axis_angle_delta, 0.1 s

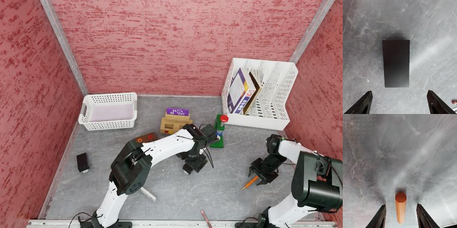R 213 -332 19, -13 20 -97, -82 -57 -1, 47. L 256 -33 82, 6 -5 -100, -66 -75 0, 77. Camera -128 71 884, 64 -2 -77, 0 -100 2

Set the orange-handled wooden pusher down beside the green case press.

right position: -0.1 0.1 -0.1; rotation: 0.30 0.76 -0.58 0.5; gripper: 4.3
left position: 0.0 0.0 0.0; gripper: 7.8
